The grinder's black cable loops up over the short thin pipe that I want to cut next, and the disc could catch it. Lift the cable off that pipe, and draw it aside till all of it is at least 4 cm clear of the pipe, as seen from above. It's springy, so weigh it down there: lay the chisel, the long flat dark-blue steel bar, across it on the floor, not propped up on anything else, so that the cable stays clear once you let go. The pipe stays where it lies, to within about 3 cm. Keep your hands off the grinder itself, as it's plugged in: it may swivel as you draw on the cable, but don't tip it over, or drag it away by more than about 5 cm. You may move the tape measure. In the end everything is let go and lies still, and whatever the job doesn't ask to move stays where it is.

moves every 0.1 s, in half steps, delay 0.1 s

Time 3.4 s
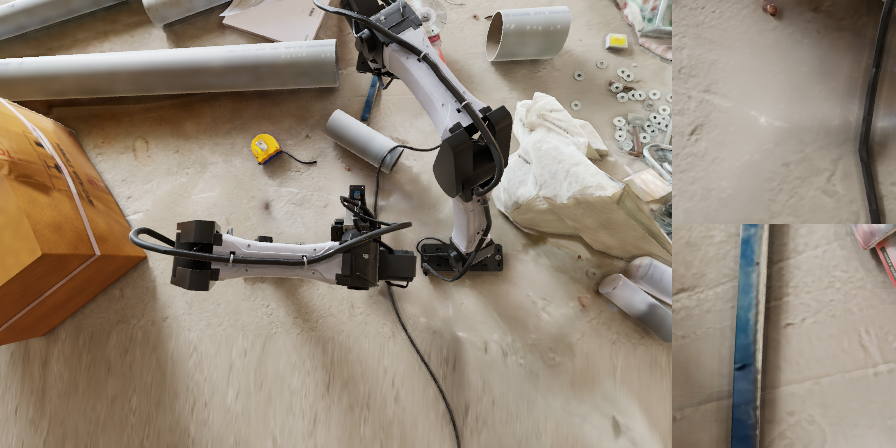C581 R511675365512591540597497477056 L495680274495583555600506500043

R474518530508508501500 L547504484507494489500
R478508526510508501500 L541500487507496489500
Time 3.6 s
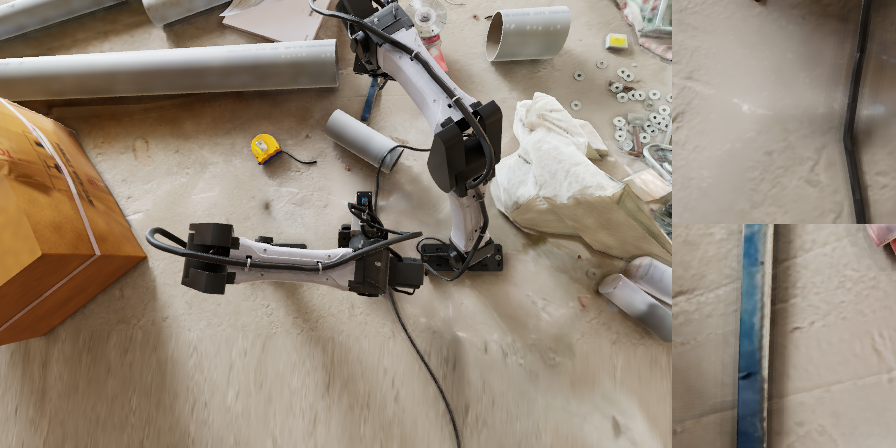C581 R510679367513591539597496476056 L498682272495583556600506501043

R480502527512506501500 L539498489505496488500
R482500525512506501500 L537498491505498490500
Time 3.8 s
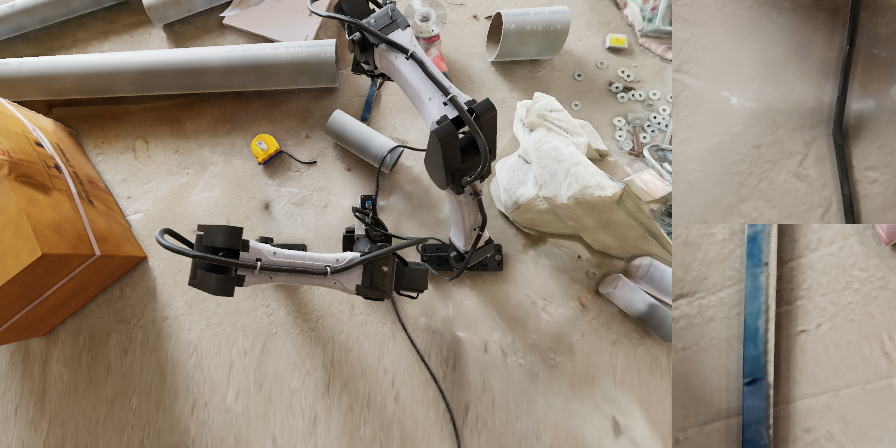C581 R509681368513591539597497474056 L500683270495582556600505502043

R482502523510506501500 L535498493505498490500
R482502521510504501500 L533498493505498490500
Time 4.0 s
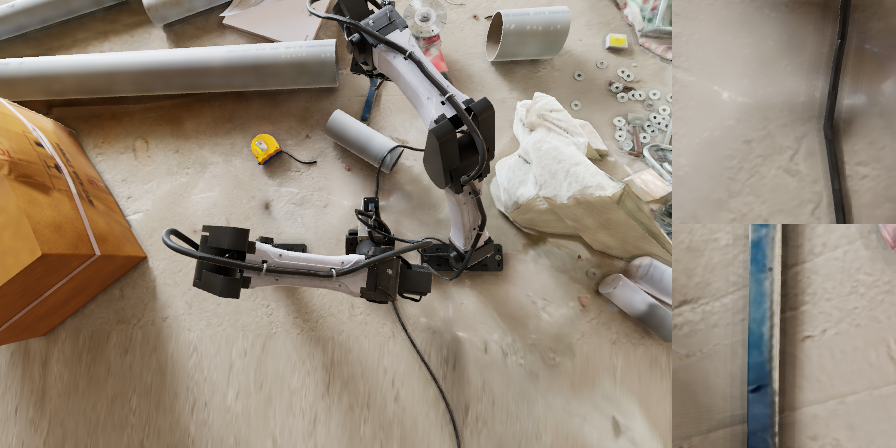C581 R509682369514591539596497474056 L502684270495582557600505502043

R482500521510504501500 L531496492505498490500
R482500521508504501500 L533496493505498490500
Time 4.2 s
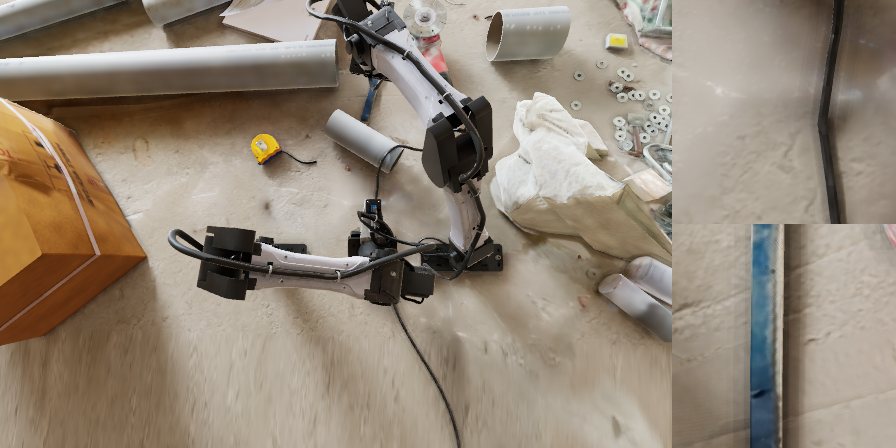C581 R508683369514591539596497473056 L503685269495582557600505502043

R484500519508504501500 L529494494505498490500
R487498515508504501500 L524492496505500492500
